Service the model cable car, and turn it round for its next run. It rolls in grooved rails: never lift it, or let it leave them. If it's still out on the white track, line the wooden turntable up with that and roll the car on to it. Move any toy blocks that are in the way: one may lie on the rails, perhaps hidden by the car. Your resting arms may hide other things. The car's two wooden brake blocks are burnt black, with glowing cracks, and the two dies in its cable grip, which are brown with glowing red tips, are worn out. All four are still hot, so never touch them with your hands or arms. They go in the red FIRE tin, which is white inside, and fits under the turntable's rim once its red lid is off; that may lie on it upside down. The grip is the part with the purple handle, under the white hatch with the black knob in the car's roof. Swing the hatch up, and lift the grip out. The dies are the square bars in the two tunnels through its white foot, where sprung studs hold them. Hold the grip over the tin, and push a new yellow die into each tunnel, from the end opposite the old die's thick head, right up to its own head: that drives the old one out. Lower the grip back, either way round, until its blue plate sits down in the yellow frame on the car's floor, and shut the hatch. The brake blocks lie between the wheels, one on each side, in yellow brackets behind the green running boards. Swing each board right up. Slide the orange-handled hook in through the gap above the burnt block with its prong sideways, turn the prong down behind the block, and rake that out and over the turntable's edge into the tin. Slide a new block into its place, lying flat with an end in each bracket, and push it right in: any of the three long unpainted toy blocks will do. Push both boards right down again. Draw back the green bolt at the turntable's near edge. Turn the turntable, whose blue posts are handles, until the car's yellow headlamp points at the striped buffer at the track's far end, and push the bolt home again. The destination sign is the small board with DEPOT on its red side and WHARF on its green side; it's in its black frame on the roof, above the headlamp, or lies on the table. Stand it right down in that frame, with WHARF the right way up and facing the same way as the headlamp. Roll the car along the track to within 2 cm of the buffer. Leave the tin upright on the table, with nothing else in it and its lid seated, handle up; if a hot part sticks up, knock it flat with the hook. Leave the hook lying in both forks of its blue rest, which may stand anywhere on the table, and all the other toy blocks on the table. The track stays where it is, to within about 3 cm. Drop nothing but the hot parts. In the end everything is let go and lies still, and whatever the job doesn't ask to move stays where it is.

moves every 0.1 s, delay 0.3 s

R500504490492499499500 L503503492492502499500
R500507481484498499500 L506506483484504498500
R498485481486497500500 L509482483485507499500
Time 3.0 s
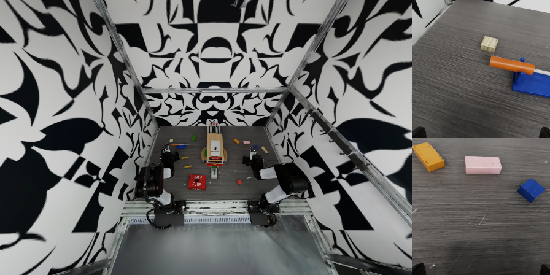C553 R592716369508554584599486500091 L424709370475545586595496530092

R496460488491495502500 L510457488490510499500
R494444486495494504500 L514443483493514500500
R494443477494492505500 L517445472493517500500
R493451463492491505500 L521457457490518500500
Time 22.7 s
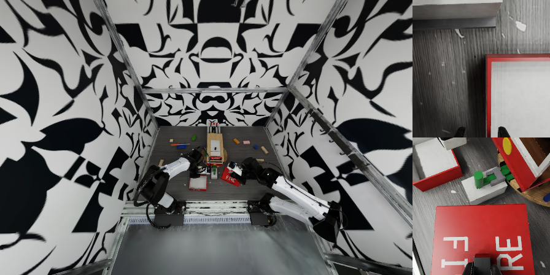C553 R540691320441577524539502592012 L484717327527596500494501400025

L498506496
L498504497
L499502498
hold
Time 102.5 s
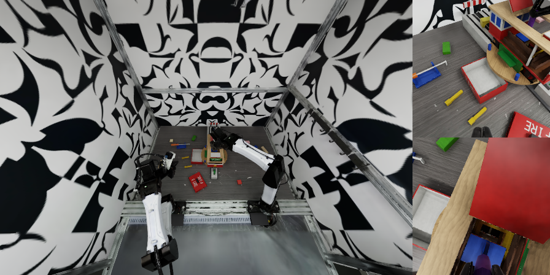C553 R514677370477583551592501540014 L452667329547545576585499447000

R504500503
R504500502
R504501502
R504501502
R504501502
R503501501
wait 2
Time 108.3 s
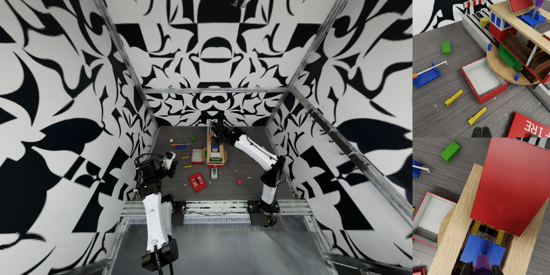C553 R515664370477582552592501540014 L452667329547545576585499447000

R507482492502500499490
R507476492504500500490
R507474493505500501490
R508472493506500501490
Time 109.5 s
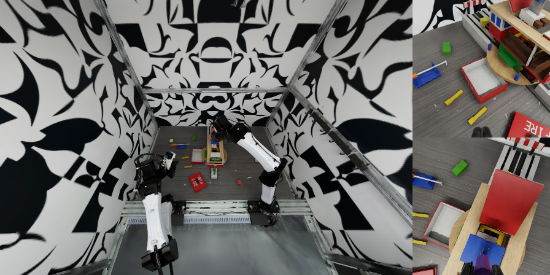C553 R514650368473578556591502541014 L452667329547545576585499447000

R507486497503500501490
R506488498503500501490
R504492499
R501498500
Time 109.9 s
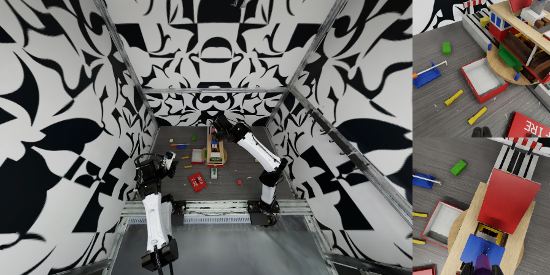C553 R515649368474578557591501540014 L452667329547545576585499447000

R499503502
R499505502
R498505502
R498505502
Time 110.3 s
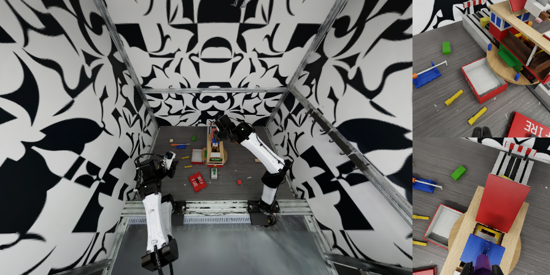C553 R516645367473576559592502540014 L452667329547545576585499447000

R499505502
R499505502
R498505501
R498504501
R498504501
R503497492501498493490 L499506509505507505530
R507490483502495486490 L498512518510514509530
R494463476513487486490 L494529527507520509520
R480440472523481488490 L491544531501522507500
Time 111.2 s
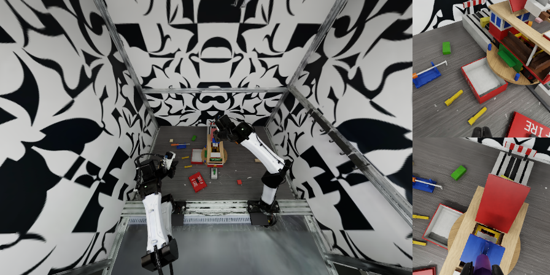C553 R517645367473576559591501541014 L452667329548545576585500447005

R470435465530475488490 L491546529499523506500
R466440461533472487490 L494542524500524505500
R470462464533471483490 L496532521503525505500
R475468468534472484490 L496523522505525505500
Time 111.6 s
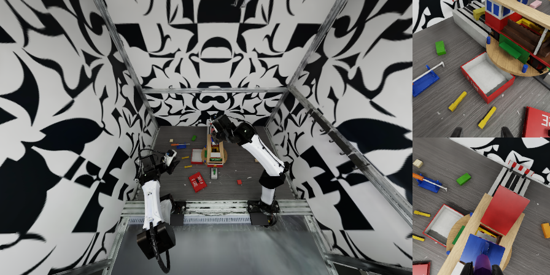C553 R511632360470569566584487553014 L449678338556549567575503434030

R481473474535473487490 L495523522504525504500
R479471479536473491490 L496527519501525502500
R476480482537472492490 L497531520498525500500
R472487482538471493490 L497532522497524499500
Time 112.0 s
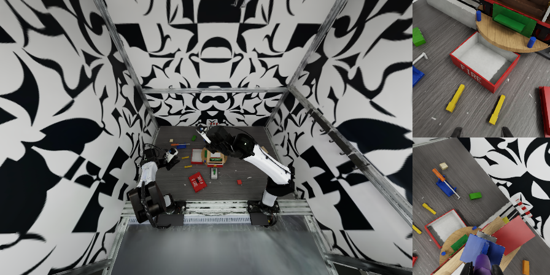C553 R499627346459559569555456571014 L446692347566556550559503419030

R470501483538470493490 L497531522497521499500
R468509482537469493490 L498530519496518499500
R469518486535471495490 L499525512495513498500
R469523489533472496490 L500522507494509498500
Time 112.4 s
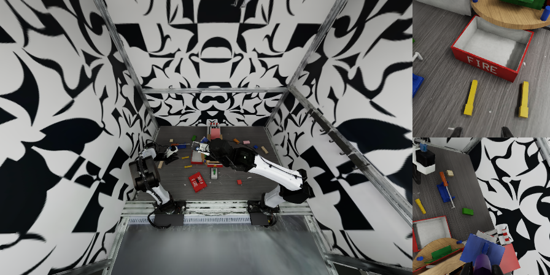C553 R493632339446547570523428566014 L441703359573559534539504408030

R471527492530475499490 L503514497493506497500
R471527494528477501490 L505507491493503497500
R471529498525480503490 L506503487493502497500
R470536501522482502490 L506502487493501497500
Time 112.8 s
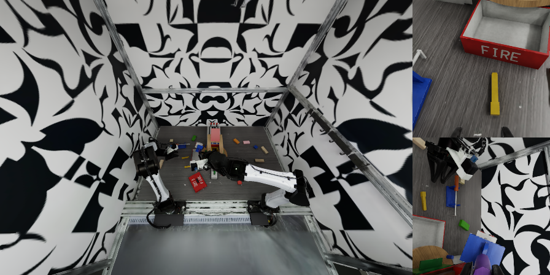C553 R486652335434541563491412547014 L439710369576560526527507404030

R472546502518484501490 L506502487493501497500
R475550502515486501490 L506502487493501497500
R478548503512489501490 L506502488493501497500
R481544503510491501490 L505502490494501497500
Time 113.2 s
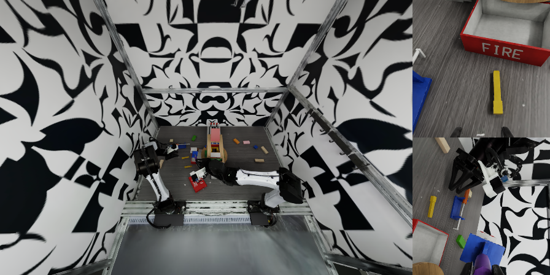C553 R479672333426536557475407527014 L439711369576560525526507404030

R485530503507493503490 L503503493495500498500
R488520502505494504490 L502503496497500499500
R491503502504496505490 L501502498
R493493501503497506490 L500502499
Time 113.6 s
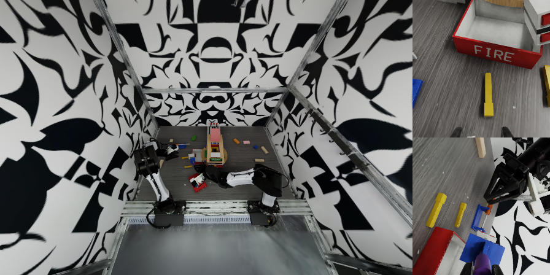C553 R475696334425540552464409518014 L440711367578559521525502403030

R494489501503498506490
R495490501502498505490
R496492500501498505490
R496494500501498504490
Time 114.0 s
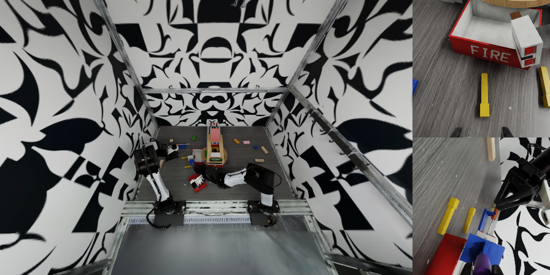C553 R474701334423539551463408515014 L440711366578559520525501403030

R496495500501498503490
R498498500
hold
hold
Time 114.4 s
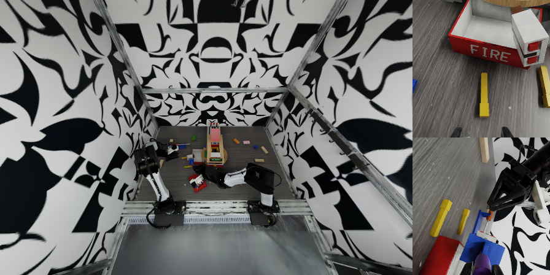C553 R473699334422536551466407513014 L440711366578559520525500403030

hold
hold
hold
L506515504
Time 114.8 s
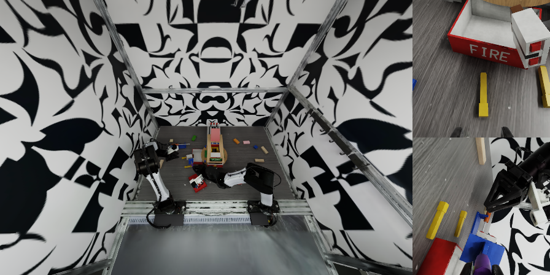C553 R473699334421535550467407513014 L440712366578559520525500403030

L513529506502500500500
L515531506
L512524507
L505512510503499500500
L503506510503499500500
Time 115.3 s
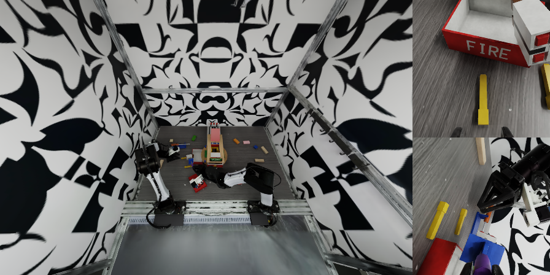C553 R473699334421535550467407513014 L442717365578559519524499403030

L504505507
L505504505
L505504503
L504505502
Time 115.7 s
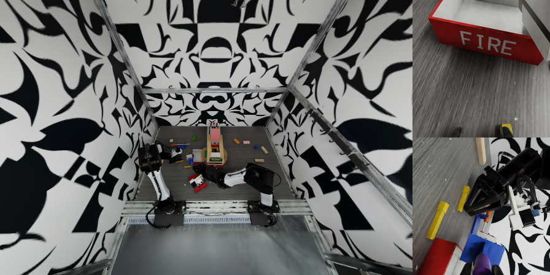C553 R473699334421535550467407513014 L445722366578560519524500403030

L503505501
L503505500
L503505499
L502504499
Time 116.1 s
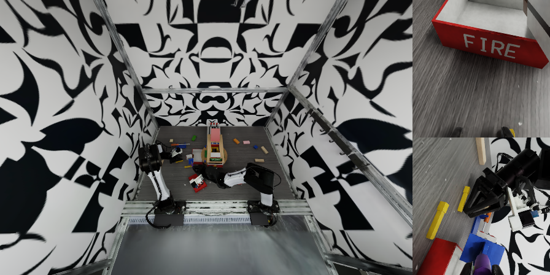C553 R473699334421535550467407513014 L445723367578559520524501403030

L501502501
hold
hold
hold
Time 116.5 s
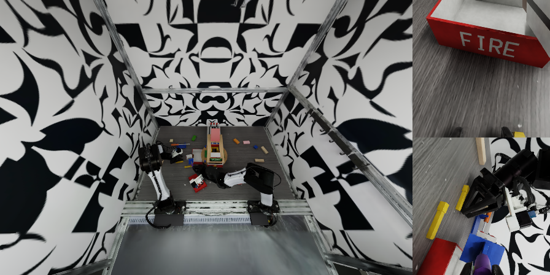C553 R473699334421535550467407513014 L446724366578559520524500403030

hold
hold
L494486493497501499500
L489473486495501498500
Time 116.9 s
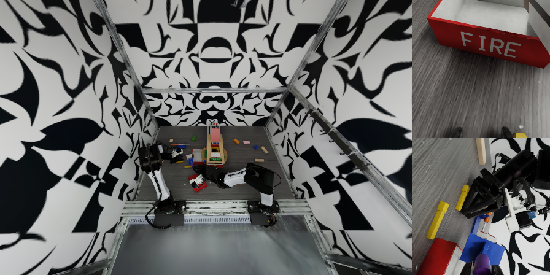C553 R473699334421535550467407513014 L446724367578559520524501403030

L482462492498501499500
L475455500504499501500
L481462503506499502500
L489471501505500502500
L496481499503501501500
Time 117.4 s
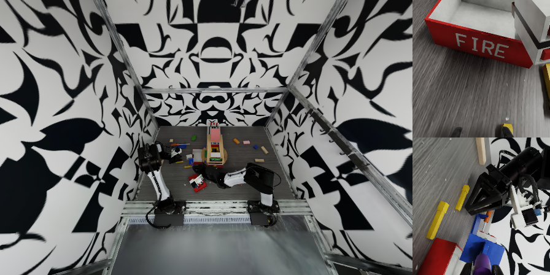C553 R473699334421535550467407513014 L444720365579559516524495403030

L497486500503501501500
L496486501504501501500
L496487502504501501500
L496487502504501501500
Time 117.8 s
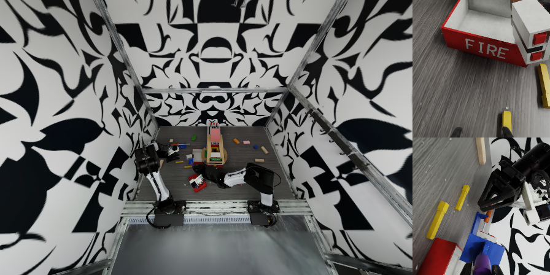C553 R473699334421535550467407513014 L441715365579559518525496403030

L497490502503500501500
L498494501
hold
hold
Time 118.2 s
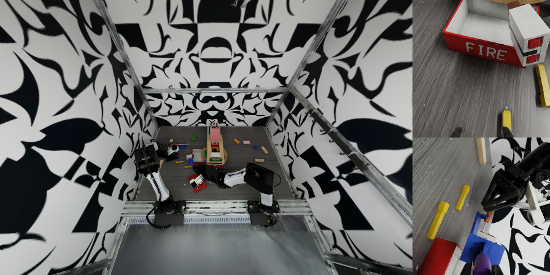C553 R473699334421535550467407513014 L440713365579559519524499403030

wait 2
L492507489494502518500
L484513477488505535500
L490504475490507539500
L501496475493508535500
